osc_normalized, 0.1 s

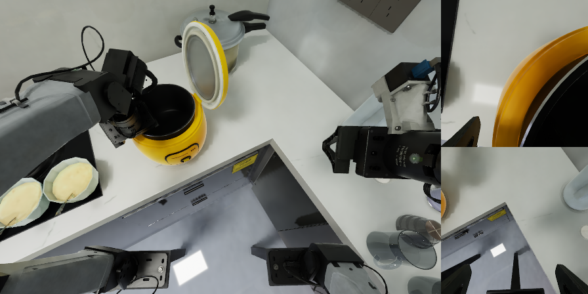R 202 -239 285, 55 -2 -83, -4 -100 -1, 92. L 335 228 143, 33 28 -90, 60 -80 -3, 67. Camera 61 1 562, 46 -2 -89, -2 -100 1

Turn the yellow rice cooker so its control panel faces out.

[0.000, 0.000, 0.000, 0.000, 0.000, 0.000, -0.99, 0.004, -0.011, 0.006, -0.005, 0.000, -0.007, 0.41]
